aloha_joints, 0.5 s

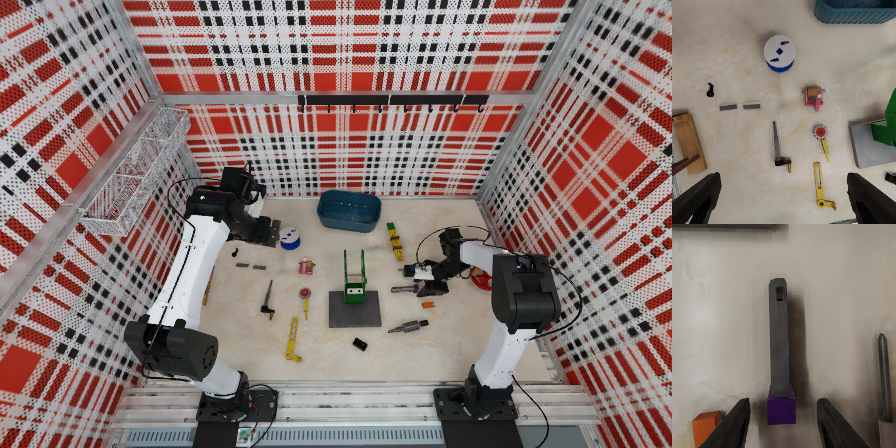R joints 1 108 65 -44 -27 -90, 329 -222 23, 0 46 -89, 100 3 1, 47. L joints -7 90 103 -78 2 2, 345 252 282, 42 -8 -90, -18 -98 0, 91. Camera -125 52 895, 64 0 -77, -1 -100 0
[-0.128, 1.569, 1.790, -1.353, 0.026, 0.043, 1.00, 0.017, 1.892, 1.127, -0.763, -0.470, -1.573, 0.51]

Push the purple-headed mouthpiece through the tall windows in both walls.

[-0.128, 1.569, 1.790, -1.353, 0.026, 0.043, 1.00, 0.017, 1.876, 1.144, -0.795, -0.471, -1.573, 0.04]
